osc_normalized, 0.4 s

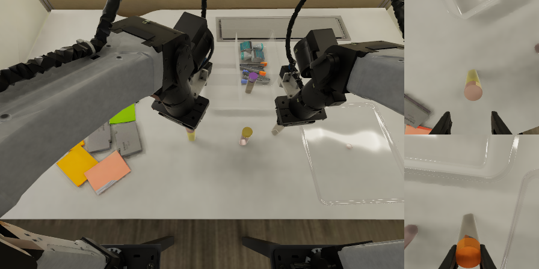R 332 -187 75, 14 3 -99, 12 -99 -1, 25. L 313 66 122, 14 -8 -99, -47 -88 0, 43. Camera 82 27 541, 41 1 -91, 0 -100 -1

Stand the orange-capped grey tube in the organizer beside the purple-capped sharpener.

[-0.010, 0.000, 0.137, -0.014, -0.010, -0.014, 0.68, 0.000, 0.000, -0.001, 0.000, 0.000, 0.000, 0.05]
